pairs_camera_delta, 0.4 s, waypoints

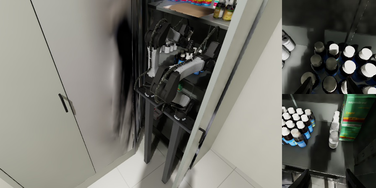R 421 -159 936, 55 -4 83, 77 42 -49, 56. L 361 -371 1224, 56 -8 83, 77 42 -48, 55. Camera 696, 0 -75 -66

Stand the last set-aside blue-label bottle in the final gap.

R: position x=+0 y=+0 z=+0 grip=+1 | L: position x=-46 y=+26 z=-55 rotation rx=-1.3 ry=+2.9 rz=+4.6 grip=+1
